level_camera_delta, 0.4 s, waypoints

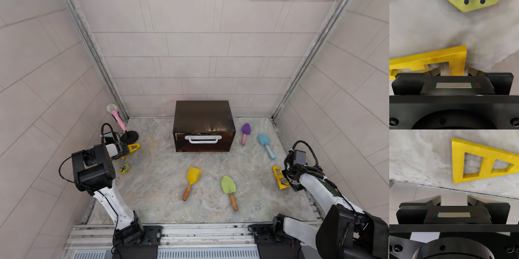R 514 726 266, 53 84 13, -26 1 97, 42. L -461 796 479, -27 84 47, -87 0 -49, 42. Camera 811, 0 77 64, 100 0 0

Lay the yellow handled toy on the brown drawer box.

R499527501501500500501 L500500500500500500458
